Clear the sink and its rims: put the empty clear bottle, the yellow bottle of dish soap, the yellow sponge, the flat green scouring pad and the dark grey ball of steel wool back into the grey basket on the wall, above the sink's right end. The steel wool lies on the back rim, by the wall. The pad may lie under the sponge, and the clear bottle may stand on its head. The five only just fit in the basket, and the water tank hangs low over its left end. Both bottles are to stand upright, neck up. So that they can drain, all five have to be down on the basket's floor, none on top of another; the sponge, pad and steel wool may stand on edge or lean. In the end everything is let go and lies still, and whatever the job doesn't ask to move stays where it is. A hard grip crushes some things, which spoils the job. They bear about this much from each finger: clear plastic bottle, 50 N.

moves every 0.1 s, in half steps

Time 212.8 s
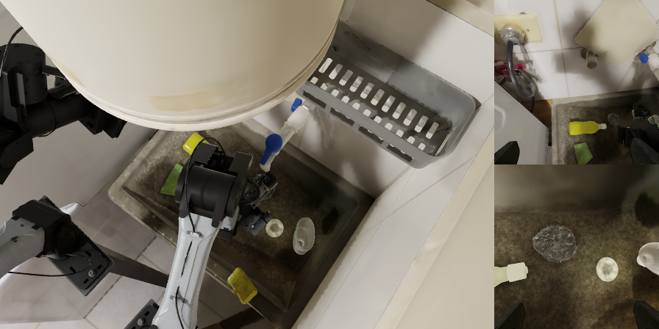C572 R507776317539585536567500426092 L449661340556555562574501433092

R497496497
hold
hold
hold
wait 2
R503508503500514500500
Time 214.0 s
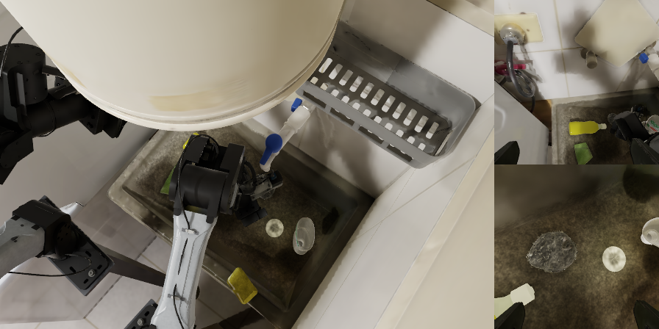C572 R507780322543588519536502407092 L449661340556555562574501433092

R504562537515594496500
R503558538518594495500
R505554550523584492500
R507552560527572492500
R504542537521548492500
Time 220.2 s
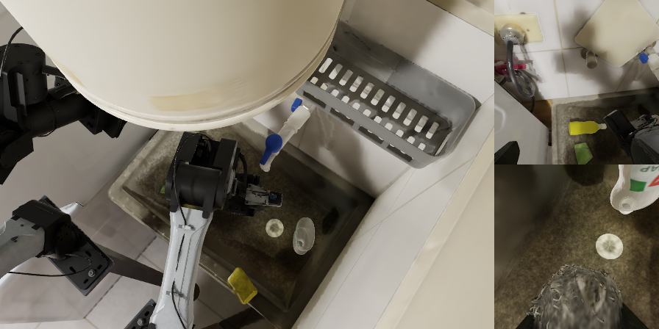C572 R508779318551586506484516402057 L449661340556555562574501433092

R494352443500476485500
R495348441500472485500
R497344436498470484500
R501344433496466485500
R507348440496466485500
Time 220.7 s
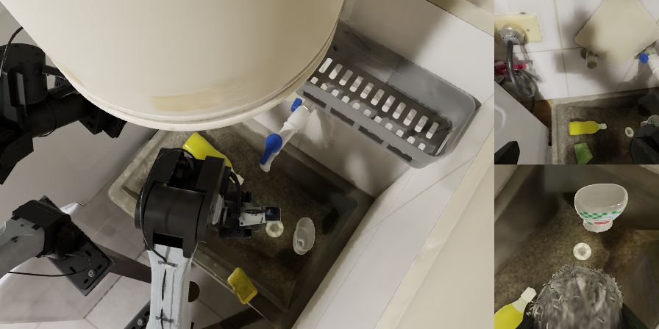C572 R505751301553584513502513401057 L449661340556555562574501433092

R511354450496464485500
R522362459494464489500
R525370463493464491500
R530368476496460494500
R531368485496456494500
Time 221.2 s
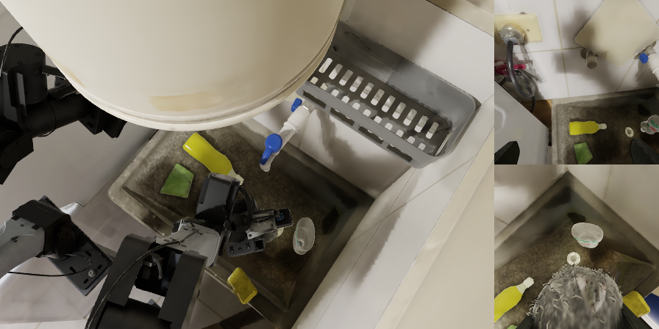C572 R510723291554582520522510403057 L449661340556555562574501433092

R536356498501454494500
R538350508503452493500
R545332528511452490500
R547322538516450487500
R544320534514450487500
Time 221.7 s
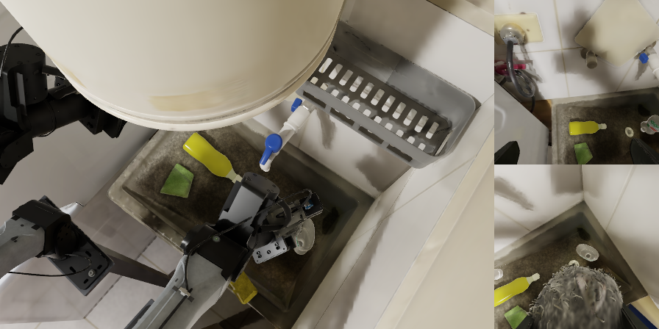C572 R519694289549581532543509410057 L449661340556555562574501433092

R539320530514450487500
R536318529514448487500
R534316528515448485500
R532314531516448483500
R531320535516450483500
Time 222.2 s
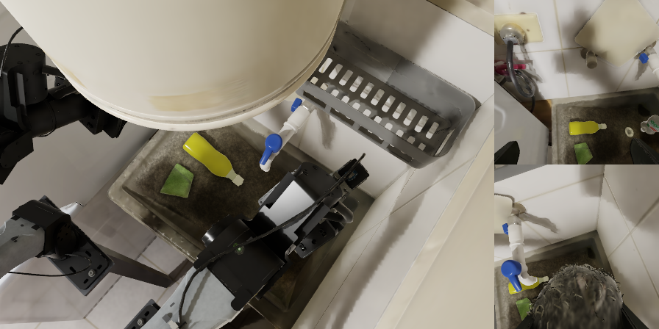C572 R529660291544576547563511423057 L449661340556555562574501433092

R526336540514450482500
R525344543514452482500
R523360553514452482500
R523370562514454482500
R523398578515454485500
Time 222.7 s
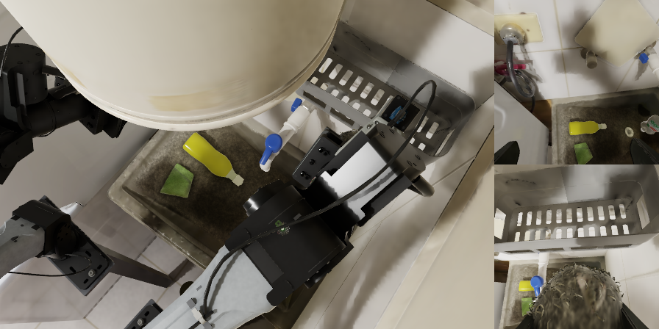C572 R538633300536570562581509442057 L449661340556555562574501433092

R524416591514454487500
R517444590513460490500
R512460588510464491500
R498470556509474493500
R486472533509482495500
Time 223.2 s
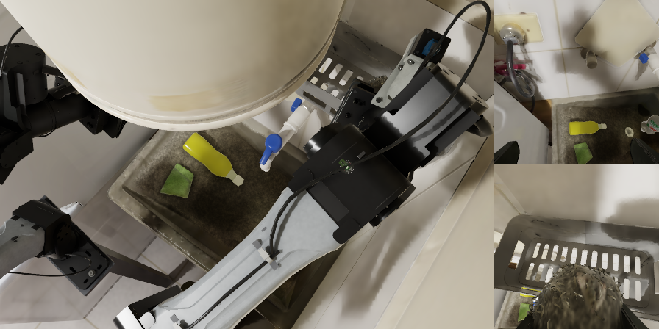C572 R545628314526567569590508458057 L449661340556555562574501433092

R481472514509488495500
R481470509509490495500
R481474509506492496500
R482474507506492496500
R484478506506494496500
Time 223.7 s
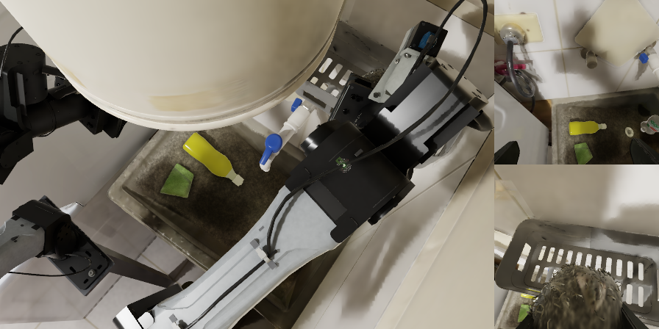C572 R544625316525565572592507461057 L449661340556555562574501433092

R490486502
R494490499
R496492498
R496492498
R497492497
R497492497
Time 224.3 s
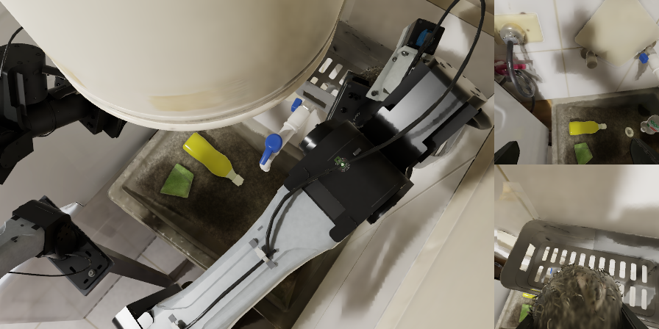C572 R543625316524565572592508463057 L449661340556555562574501433092

R497492497
R499494497
hold
hold
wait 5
R498508519498496504500
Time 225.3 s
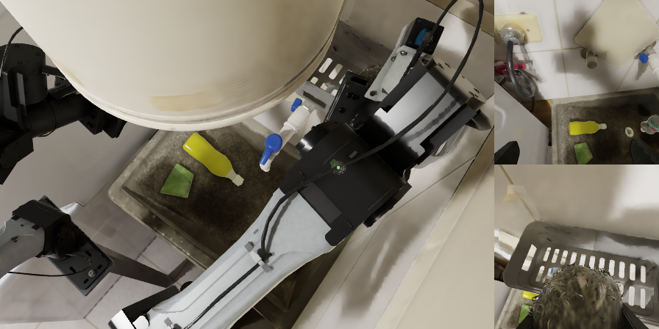C572 R542624316524564573592507463057 L449661340556555562574501433092

R496516535498492506500
R491526555498488510500
R491548566493486517500
R492556569492486518500
R493554567495488517500
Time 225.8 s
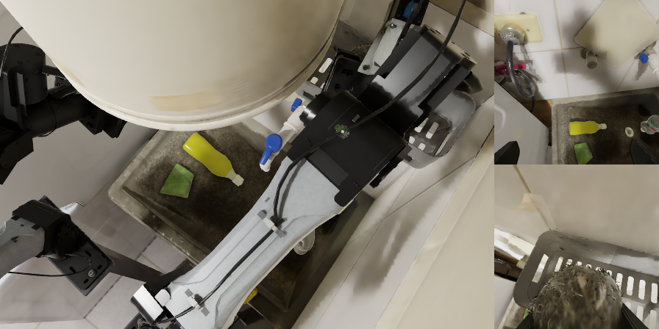C572 R540626326516565574595510471057 L449661340556555562574501433092

R492552560495490515500
R489552556495492515500
R492556549496494514500
R496558544498496510500
R499558528495498511500
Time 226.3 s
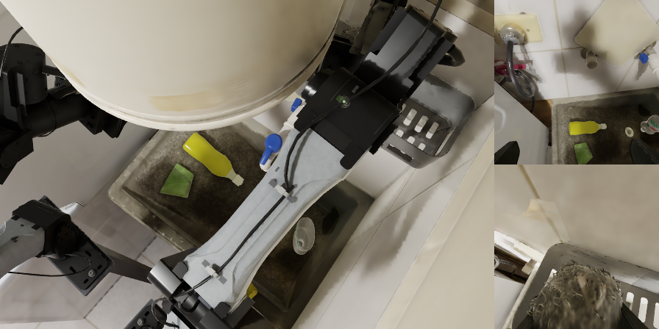C572 R538632336510565575596512476057 L449661340556555562574501433092

R495564517493500512500
R497556516493500510500
R493552510493500510500
R494538508497502507500
R493536506497502507500
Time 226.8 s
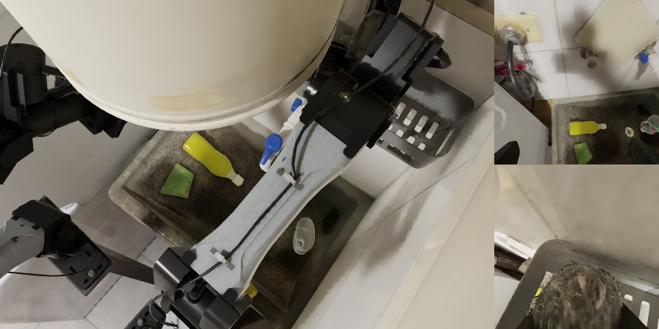C572 R538641339508566574596515477057 L449661340556555562574501433092

R490528502498502506500
R491520500
R492516499
R493512497
R493510497
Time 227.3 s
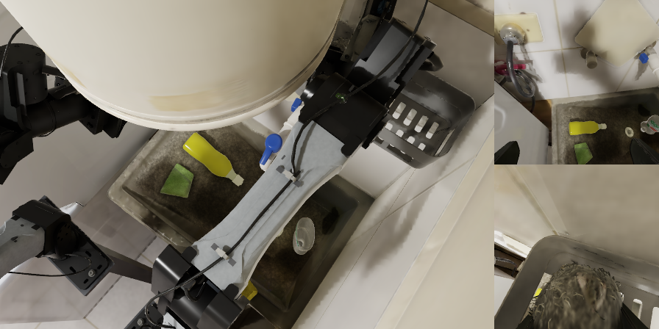C572 R537644340507566574596516477057 L449661340556555562574501433092

R495506496
R496504494497502503534
R496504494497502503534
R498504495497502503517
R498504495
